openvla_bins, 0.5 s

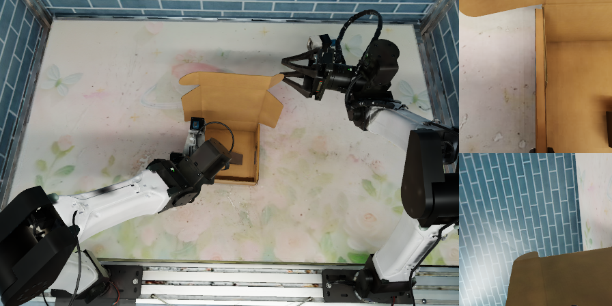R 124 -182 745, -98 -18 8, -2 49 87, 40. L -80 10 840, 1 -28 96, 100 7 1, 6. Camera 839, 0 -36 -93

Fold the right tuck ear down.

117 123 132 128 127 123 113 128 127 128 129 128 128 3
